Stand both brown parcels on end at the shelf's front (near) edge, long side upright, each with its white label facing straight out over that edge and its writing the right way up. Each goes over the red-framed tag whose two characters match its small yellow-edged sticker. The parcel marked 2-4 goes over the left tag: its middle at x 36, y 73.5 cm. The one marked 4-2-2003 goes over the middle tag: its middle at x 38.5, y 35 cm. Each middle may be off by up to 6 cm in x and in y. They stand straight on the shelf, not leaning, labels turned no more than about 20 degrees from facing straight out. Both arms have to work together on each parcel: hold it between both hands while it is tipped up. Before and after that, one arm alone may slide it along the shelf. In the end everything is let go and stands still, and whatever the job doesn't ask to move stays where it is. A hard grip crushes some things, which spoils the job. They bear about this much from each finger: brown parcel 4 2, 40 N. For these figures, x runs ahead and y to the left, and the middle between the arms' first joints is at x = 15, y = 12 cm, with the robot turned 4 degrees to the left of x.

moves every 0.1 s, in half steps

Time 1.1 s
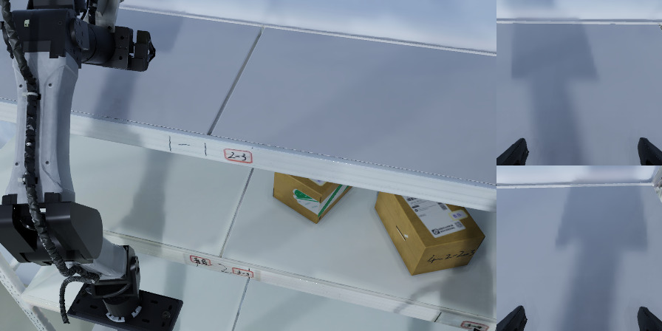C545 R620601383522556580596501473093 L447601428521555581597498476093

R471500491500500510500 L521500478497506495500
R442498481499500523500 L542502455495512489500
R419498471499502531500 L556502437492518485500
R410492462498502535500 L565500422491522482500
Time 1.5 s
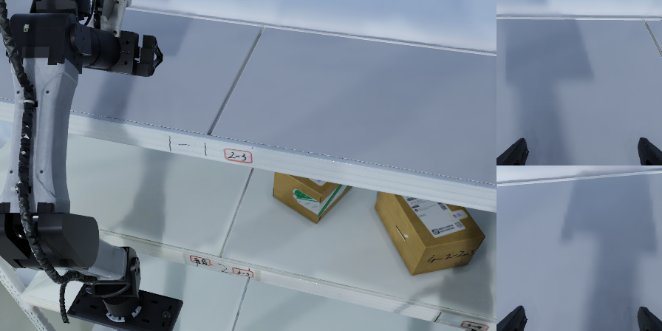C545 R611602381515558580596510475093 L453601423527556579595495470093

R413490458499506537500 L567500420487522481500
R417490457499508539500 L567504422485524479500
R417498457497508540500 L567506422481524480500
R421498456496508540500 L565500420480524478500
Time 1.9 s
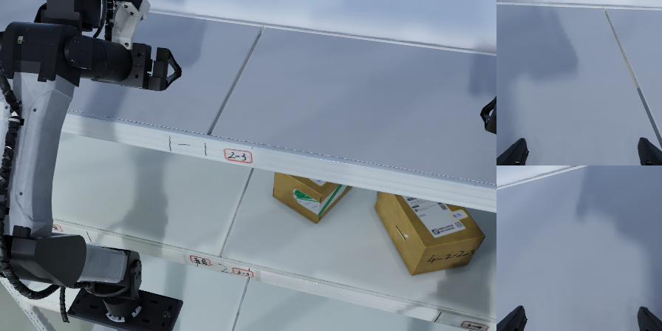C545 R595601376501560580594527478093 L463602412542558570590485459093

R425496457496508540500 L564496418483524480500
R431496453495506538500 L559492415481524480500
R434500448495504536500 L555492414481524482500
R437500445495504536500 L550492418479520482500
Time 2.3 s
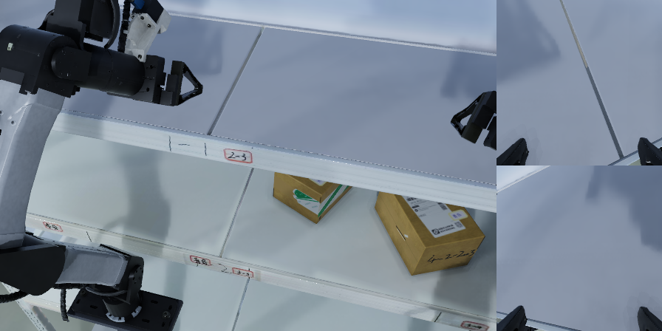C545 R581600368485560579588544483093 L474602399558559557580474446093

R443516446490502533500 L543496415480520484500
R450532448485502532500 L538502419477518489500
R457546451481502530500 L532504420477516491500
R455546460481500523500 L522514422476514494500
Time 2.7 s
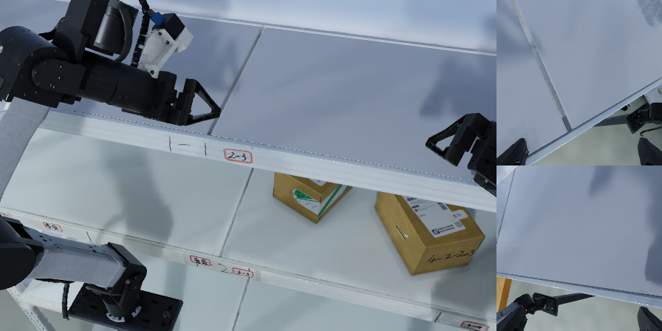C545 R569605359469562572581557487093 L483602384570561538567463436093

R451544469482496519500 L515526426477512498500
R449542476485494516500 L509536430475510500500
R455540476489492515492 L507554436476512504480
R454534472494488516492 L505562445477512506480
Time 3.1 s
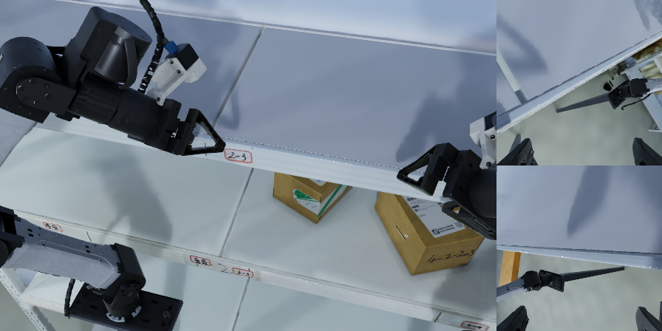C545 R560614353458567561579560489088 L486609371573565521559456433079

R456528472498486515495 L504564452481512505489
R456530472499484513500 L507560453484514502479
R456534474501484512500 L507560453486516501479
R458536473503486512500 L506558457488514501489
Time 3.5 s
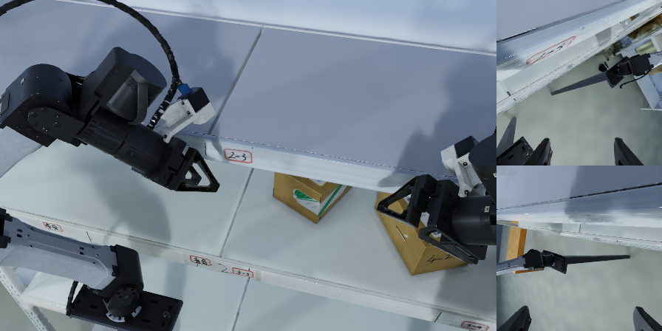C545 R553622346448568551578562497086 L486622363570571507555452431054

R459540477503488512500 L506560459487514499479
R461544483504492509500 L507564463487512499479
R462546489504494509500 L508566465487510499489
R462550497506498509500 L515566469487508499480
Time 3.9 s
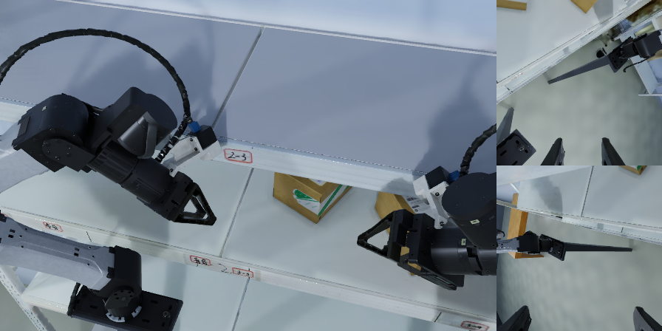C545 R547632341442569545578563504086 L486635357567574498552451430029

R463550507506502509500 L520566474487506499480
R464550511506504509500 L524566480487502499489
R462550520508508508500 L529566485487500499486
R463550524509510510500 L532566488485496499486
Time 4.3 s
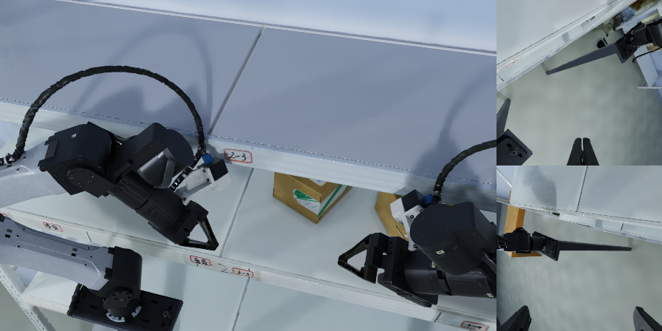C545 R542644342443569545578562503086 L488649354563577493554450432002

R464548529511512510500 L535564493485494498500
R466544539511516510500 L540564503485490498500
R469540549513520509500 L546560509486486495500
R470540553512522507500 L547558517486484495500
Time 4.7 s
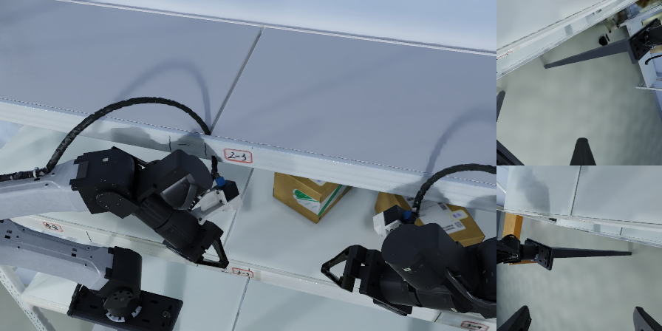C545 R538655345446568549579562500086 L492663355561579490559447438000

R475538564514526507500 L550558527486482493500
R478532571516528506500 L552558535486478493500
R482526577516530506500 L550556537487478491500
R485520582518532506500 L549552541488478486500
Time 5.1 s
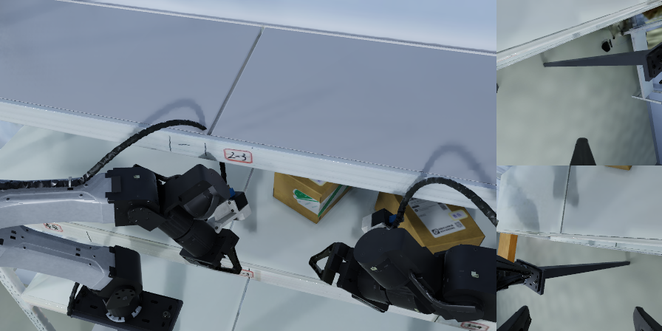C545 R535664355454567558579561492086 L497675360560580493567445449000

R488518585518534506500 L549548548490476484500
R491516587520534505500 L548544552489474482500
R496512592520536507500 L546538561491474480500
R501510597522538507500 L543534568490472478500
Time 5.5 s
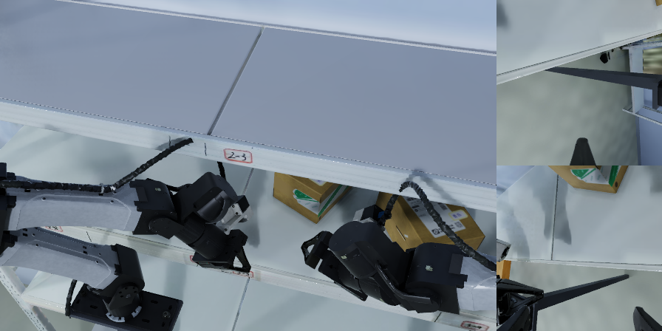C545 R534671367466566567578559482086 L502687369562578497572442463000

R505504594523536509500 L540526569492472477500
R507502595525538508500 L539514573495474472500
R511504596525538508500 L539500581497472470500
R514504591524538506500 L535496582497474472500
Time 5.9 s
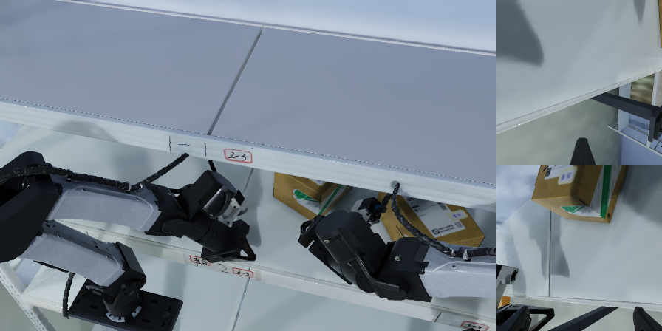C545 R535676380478560577574562473086 L504693380567574505573435478000

R521502592525538508500 L531488585499474471500
R523498591525538508500 L526484588499474471500
R524496589525538508500 L521482585501474471500
R524492591527538510500 L517480586501474471500
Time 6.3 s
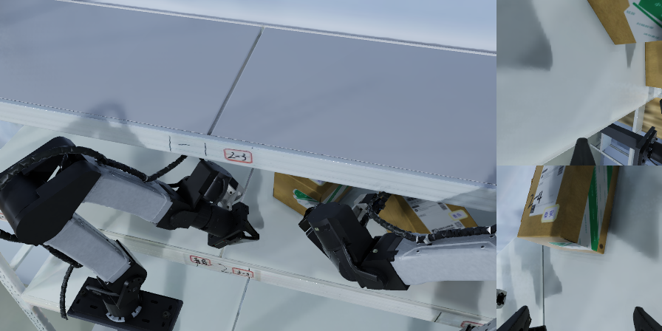C545 R539681392492555583569564465086 L506694394572567516569428491000

R523484593530536511500 L517478584503474470500
R521476592530536511500 L514478581503476470500
R511468571525526510500 L514478558504484476500
R511468559523522511500 L512476549505488478500
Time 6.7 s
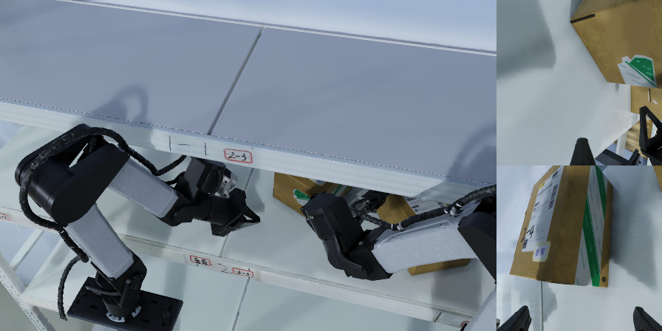C545 R542682403502548588562568461086 L507694405576560526562422499000

R513470552521520509500 L511474543505488480500
R516480550518522506500 L507480544504488483500
R515482546516520504500 L505484538502490485500
R512482538516516504500 L504484534501492487500
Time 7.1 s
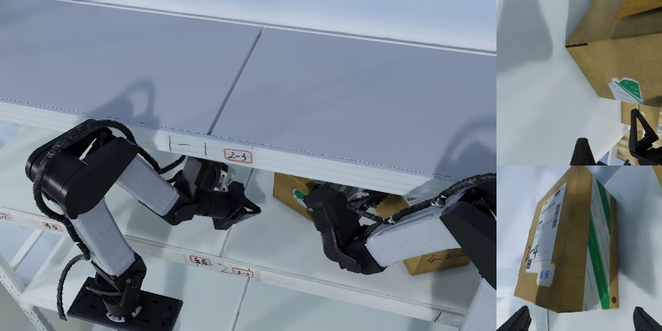C545 R544682409508543590557572461086 L507692410578555531557418502000

R513482534513516503500 L505484530501494489500
R512482530513514503500 L507484527503494489500
R510484531511514501500 L507482527503494489500
R512484530511514501500 L507482529503494489500
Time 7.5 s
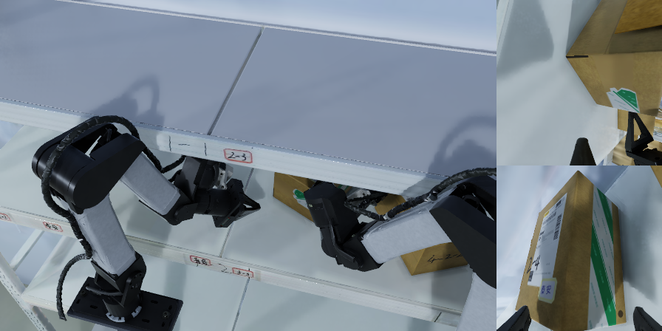C545 R545682412511540591555574461086 L507692413578553534555416504000

R511486526509512502500 L507482527504494491500
R509488518509510502500 L507484521504496493500
R506488515506508501500 L508484517502498493500
R505488511506508501500 L508484515503498495500
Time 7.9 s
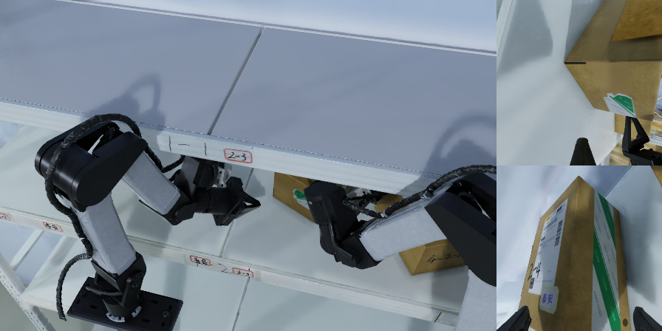C545 R546681414512539591553575461086 L507692414578551535553415505000

R505488511506506499500 L506486515
R504490509504506499500 L506488515
R504490509504506499500 L505488513
R504492509504506499500 L504494507
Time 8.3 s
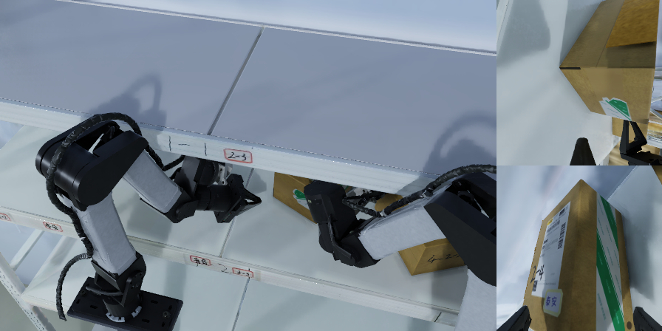C545 R546680415514538592552576461086 L508691416579550536552415504000

R505496505 L503496503
R504500501
hold
hold
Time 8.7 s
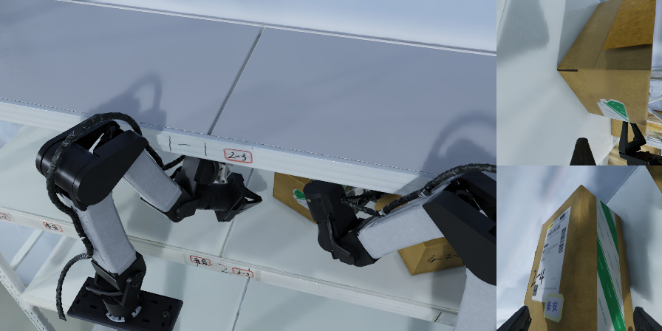C545 R547680415516537592552576461086 L508690416579550537552415504000

hold
hold
R500518502498500500500
R501536506496502501500
R504554499489502497500
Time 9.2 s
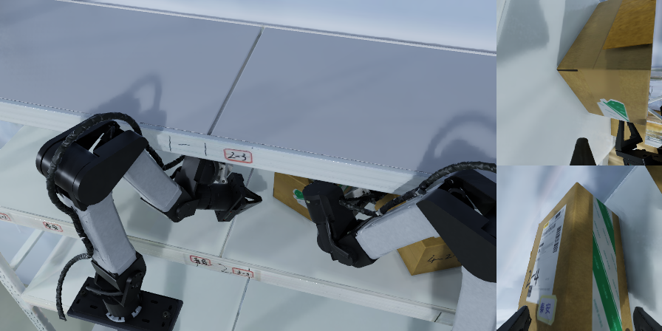C545 R547683416517538591552575459086 L508690416579550537552415504000

R506560492484500494500
R505546486484498494500
R506546482482496492500
R506548468479496491500
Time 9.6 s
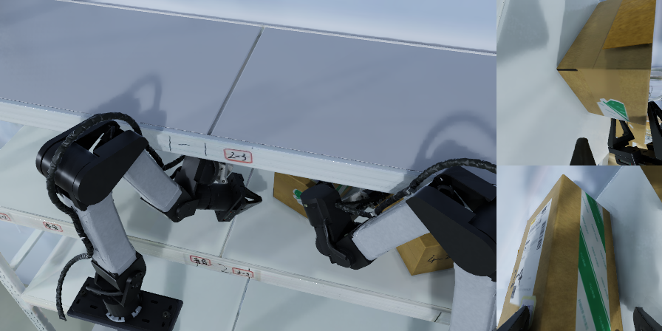C545 R547686416517540590552574457086 L508690416579550536552415504000

R507552453477494491500
R506550435475494492500
R508548418475492492500
R508548405475490492500
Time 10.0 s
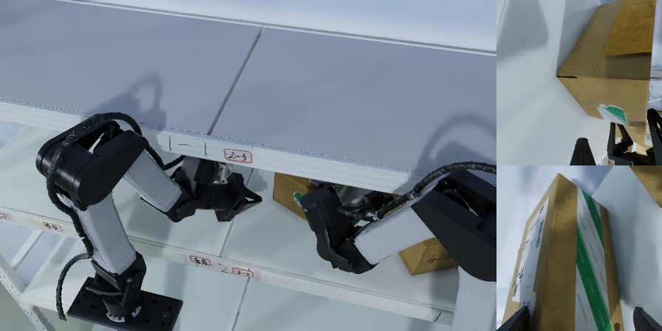C545 R547686411516541590549576457086 L508690416579549536552415504000

R509550403475490490500
R511548404475492492500
R514548406475492490500
R514546406475492492500
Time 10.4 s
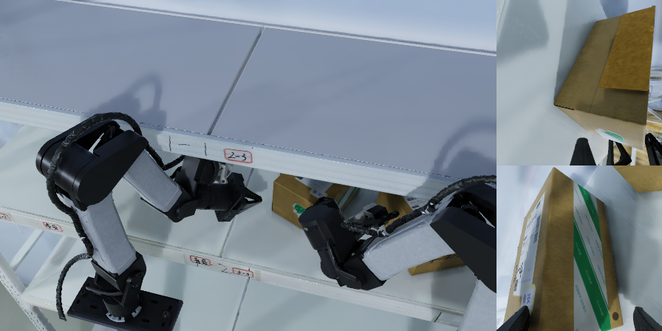C545 R545687401512543589547577457086 L508690416579549536552415504000

R514544408475492492500
R515542412477494491500
R516540416477494491500
R519540425479494491500
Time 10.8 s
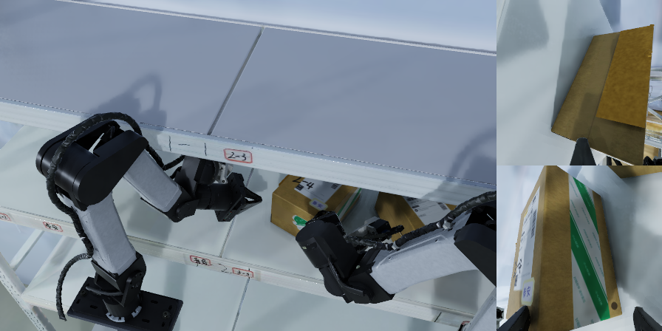C545 R544687392508547588545577455086 L508690416579549536552415504000

R521540435481494490500
R513512462491500496500
R504482484501504504500
R505468486503504503500
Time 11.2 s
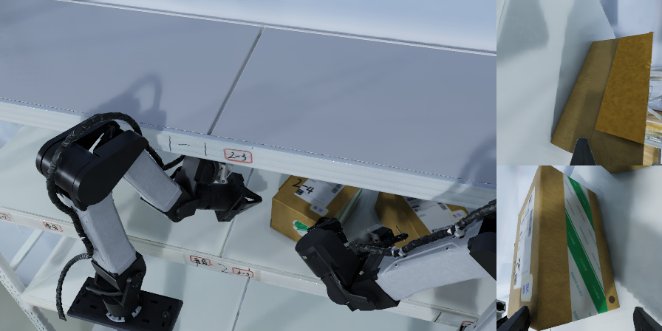C545 R544686389507548588542578454086 L508690416579549536552415504000

R502454485505502503500
R511452479505502505479
R522458474505502503479
R536478471502504501468
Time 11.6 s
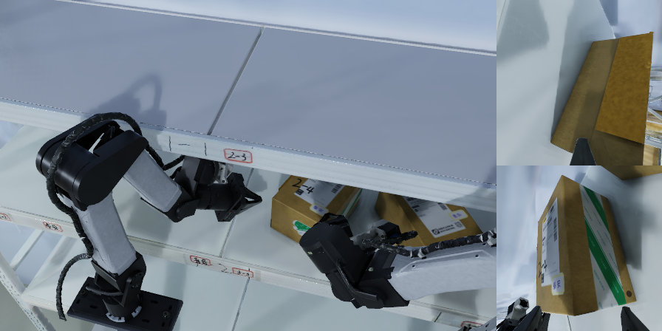C545 R544678387505544590536583458061 L508690416579550536552415504000

R546494470500504500479
R547522472495504497468
R542538479493504498479
R530548488492504500471
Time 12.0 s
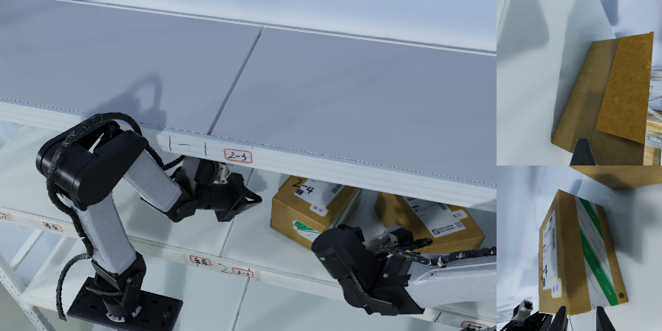C545 R549678385506543590534584457021 L508690416579550536552415504000

R521550495492504502482
R512546499493504506491
R506542499493502506494
R503536497493500506494
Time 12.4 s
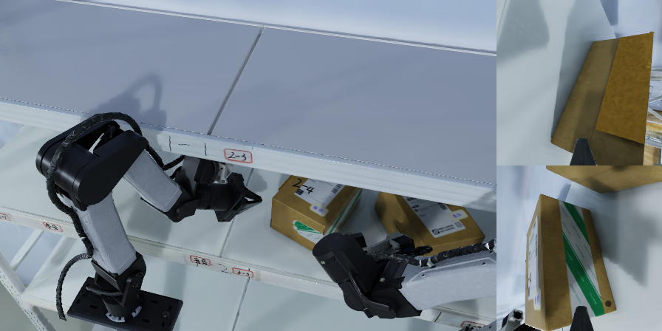C545 R551683385509545589531584455000 L508690416579550536552415504000

R503532497493498506500
R503532497493498504500
R503532497493498504500
R503534495493498504500
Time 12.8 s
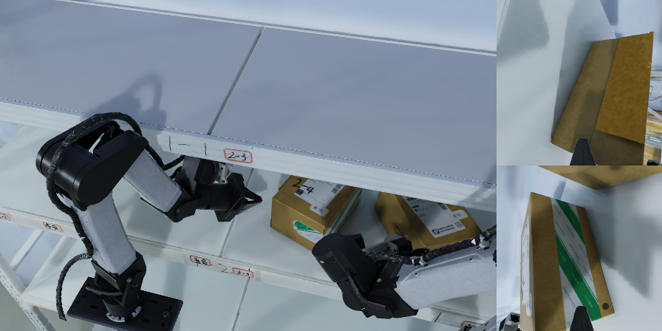C545 R550686387508546588528584454000 L508690416579550536552415504000

R504530493494498501500
R506524490494498501500
R506518490494498499500
R506514490494498499500
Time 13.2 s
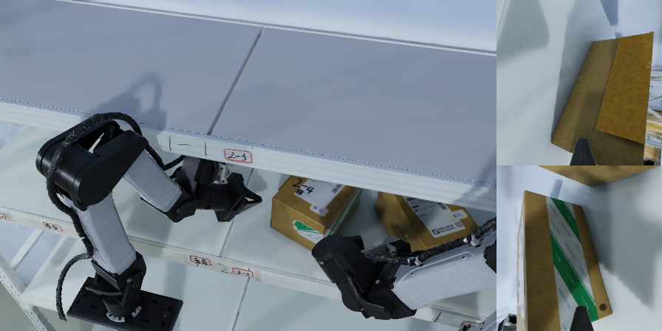C545 R550688387508547588527584453000 L508690416579550536552415504000

R506516490494498499500
R506516490493498498500
R508514490495498497500
R506510492
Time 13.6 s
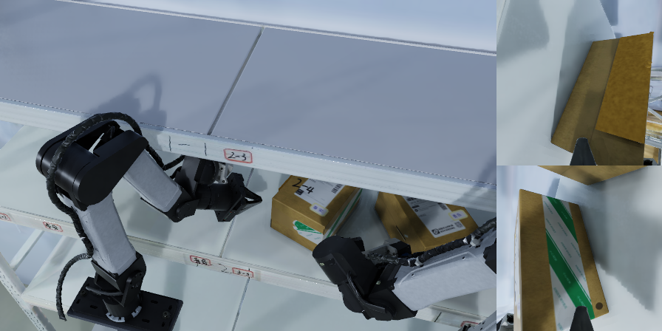C545 R550689386507548587527584452000 L508690416579550536552415504000

R505508495
hold
hold
hold
R500506516499498502500 L511508503501486504500
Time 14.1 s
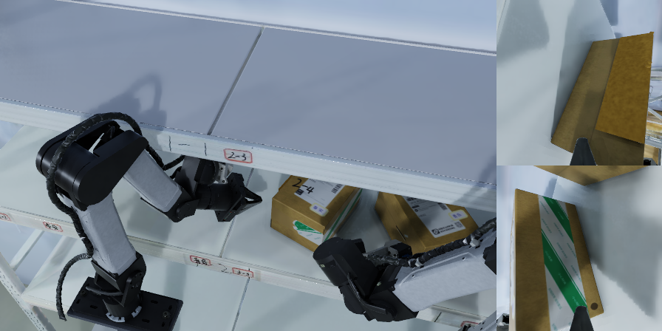C545 R551690386507549587528583451000 L508690416579550537552415505000

R500512533496496507500 L523514509500472510500
R495516545496492509500 L532516511499458511500
R481516548497486513500 L537510516500452510500
R461504543499480515500 L529504516497454503500
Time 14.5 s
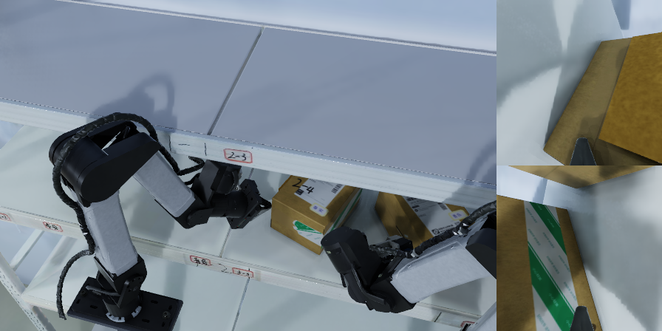C545 R553694391506553585525581447000 L515693415571555544556418512000

R448494540502476518500 L523502509494458499500
R427472537508468525500 L523498492487474491500
R413454538513464534500 L530494478482490486500
R422454517514466530500 L509496463483496488500
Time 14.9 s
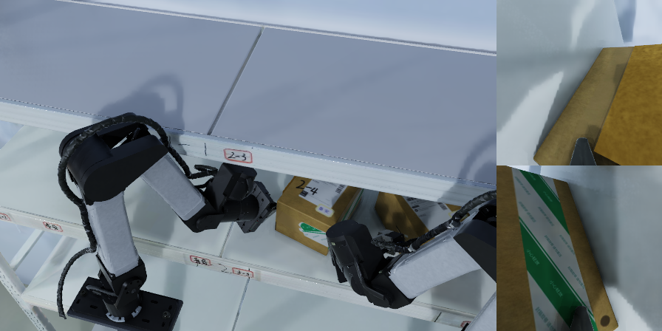C545 R549695394493555583525582448000 L518694414566556550552418523000

R433458494513468526500 L493496446484498492500
R436458473514470521500 L479496423486502495500
R434460457514468521500 L468496405489504497500
R435460461513472519500 L469496417493502496500
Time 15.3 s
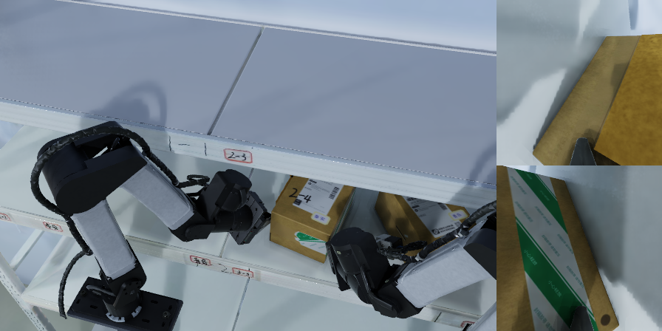C545 R546695388484555582527582450000 L514694404567558546551419528000

R437460462513474519500 L468496419
R439460460511476520500 L466496420495498497500
R445460462511480520500 L469494425
R445462460511480520500 L469496425
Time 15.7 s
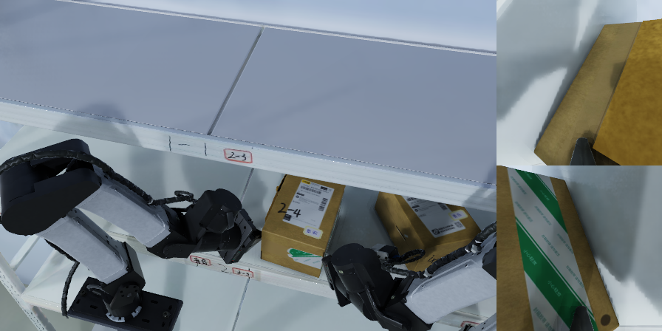C545 R541695380475555580532583453000 L509693393566559546552419529000

R444464458509480518500 L469496423
R452464471508484517500 L475498440
R451462477508484517500 L481494449497500495500
R452464479506484517500 L487494456496500493500
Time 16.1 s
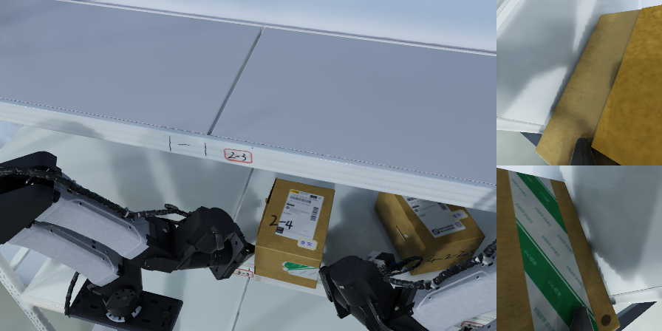C545 R538695374469555578535583456000 L505693384566559545552420529000

R482476484506490507500 L474504471498496499500
R510486491506496499500 L465510490500490502500
R524482515508500498500 L466506523502486501500
R534484529507500496500 L463506542505484503500
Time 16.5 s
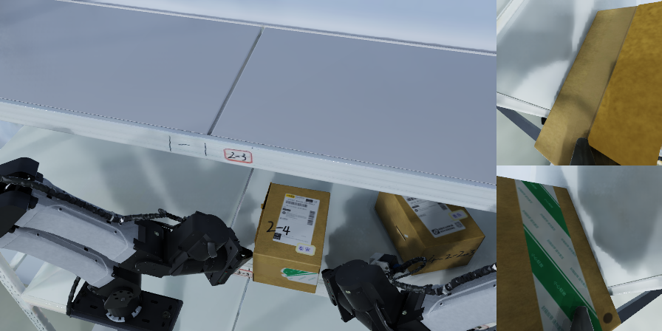C545 R541694373468554578535583457000 L503691382567558546550419530000

R529490552506500492500 L474510562506486507500
R518492566503498489500 L489514571504490509500
R504492575503496489500 L507512570504496507500
R489478581504494493500 L523500567
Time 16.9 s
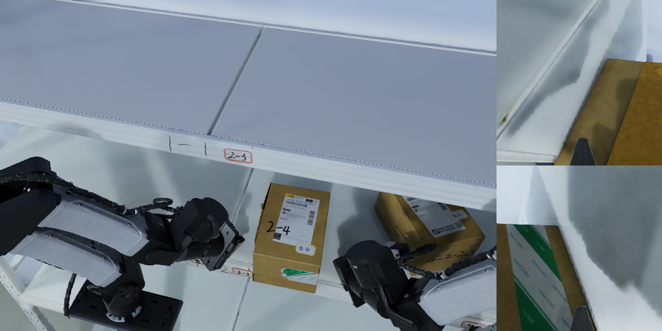C545 R548696382477559578540579452000 L498696394557564552552423537000

R478470563508490500500 L532478548508506492500
R479470557510490500500 L537466542511508487500
R486478551508490500500 L532472539512508489500
R489478554508494500500 L523482542508504492500
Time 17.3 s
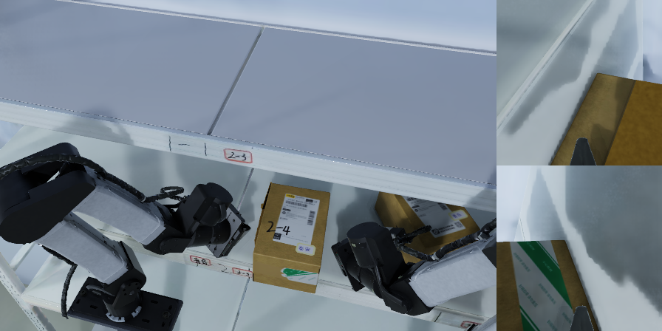C545 R549696389478560577542577452000 L501695401558562552551422536000

R486474553509494502500 L519482536508504492500
R480472546509492504500 L522482530508504492500
R480474542510492506500 L520482524508504492500
R480476538510492506500 L520484522509504494500
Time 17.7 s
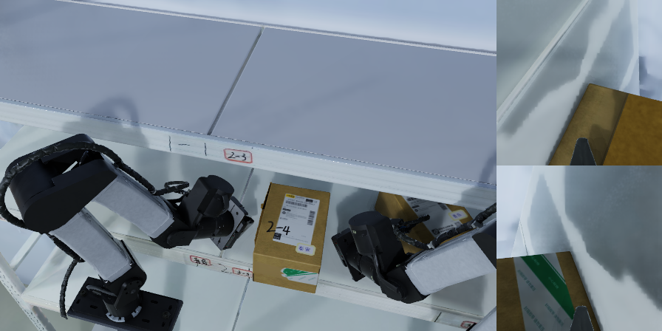C545 R550696394478560576543577452000 L503695405560561552550421535000

R480476538510494506500 L515484521507504494500
R479472538510494506500 L515484521507504494500
R479470540512494505500 L515486521507502494500
R481472533512494505500 L512488514507502494500
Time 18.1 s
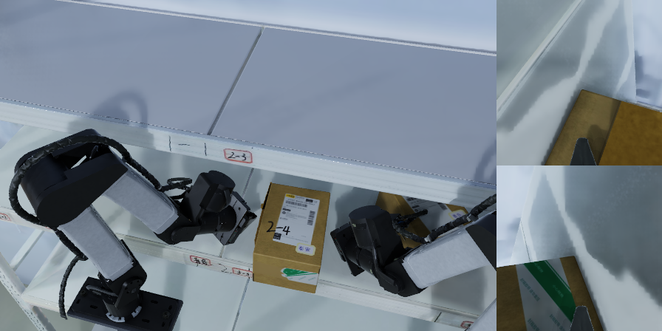C545 R549696397476560576543577452000 L505695408561559553549420534000

R484476527509494504500 L509488510505502497500
R483476523509496504500 L506486507505502497500
R483474523512496505500 L505488505505502497500
R484476520509496504500 L503490503
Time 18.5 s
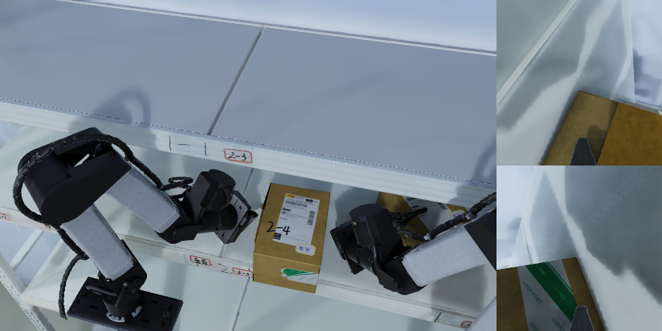C545 R549696397475560576543577453000 L505694409562559553548419533000

R484478520509496504500 L503492503
R488478517509498504500 L501494504
R491484515507498504500 L500496502
R498492507
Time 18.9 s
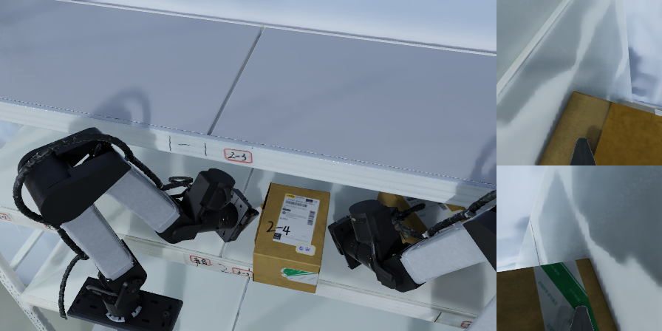C545 R547693399473557578542579456000 L506693409563557553548418531000

R499498502
hold
hold
hold
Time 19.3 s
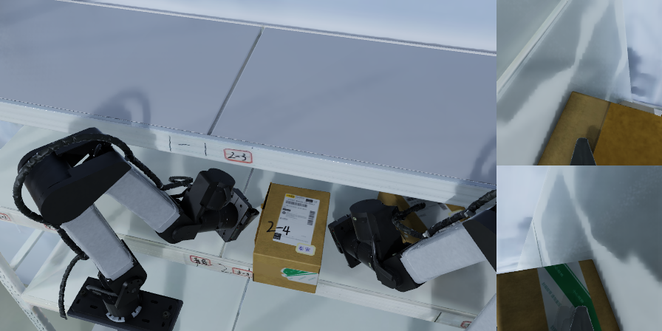C545 R547693400473556578542580457000 L506693409563557553548418531000

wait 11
R489500507500496508500 L514500497501500498500
R479500514498488517500 L530500495503502495500
R468490514504484524500 L538492495506504490500
R460472514509482527500 L538480497509502485500
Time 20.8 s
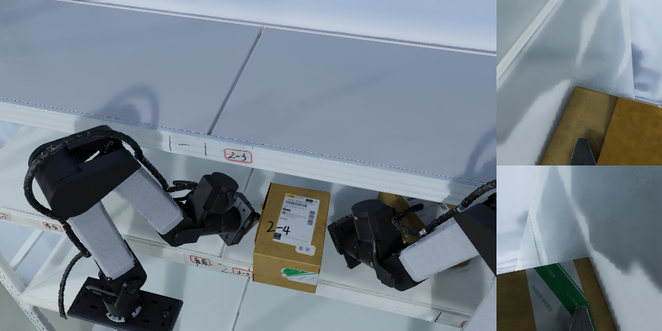C545 R545695400467556576540581457000 L508695408564556552548418530000

R451456512515480529500 L538462505511502479500
R453452510517478529500 L538458505513502476500
R459440510524480529500 L533448502514502474500
R465428507528482528500 L531436501518502473500
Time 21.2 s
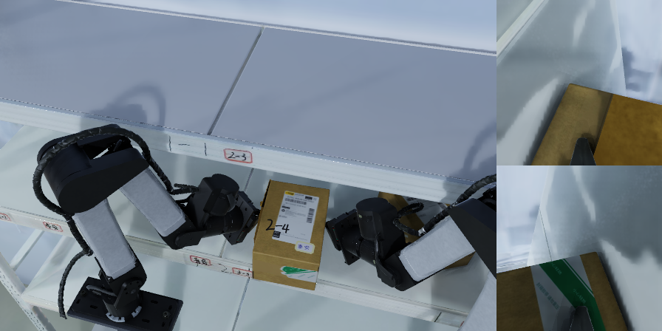C545 R544693402460551576535585461000 L510693409566551555544414527000

R468410504534484529500 L528418497519502470500
R472396503536484528500 L528404497523500468500
R473384500540486529500 L526394496524500465500
R473378498540486529500 L526392496524500465500
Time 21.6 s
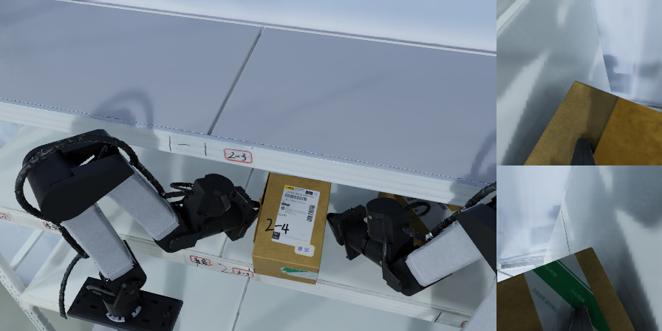C545 R544685403456539581529591471000 L510685409567541561537409521000

R474384494540484527500 L525394494525502467500
R476388494538484528500 L525396492523504468500
R475390492538484528500 L524400488523504470500
R475392490535484526500 L523402486522506472500
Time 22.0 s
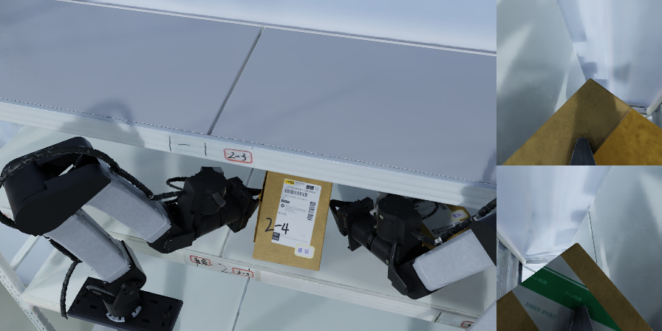C545 R544675403453525585522596484000 L510675410569529567527405513000

R477392489535486524500 L525406484520508474500
R479390489535486524500 L526408481519512477500
R458404490530486523500 L505426480514512482500
R434418492526484520500 L483442482511514487500
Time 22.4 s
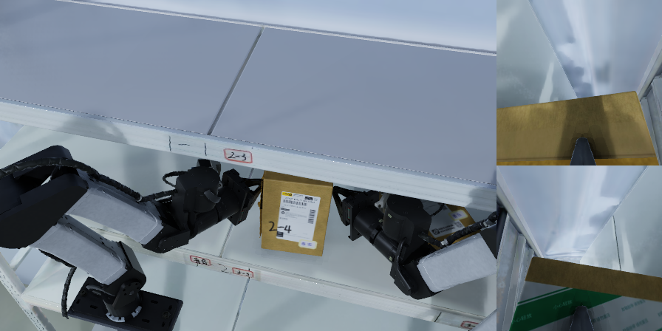C545 R543665404452513587515599494000 L509666409570519569520402506000

R405436492521482518500 L457462486506512492500
R388446499516480515500 L445482487501514498500
R396450503514484513500 L453500483499518502500
R400450504514486513500 L453508479495520505500
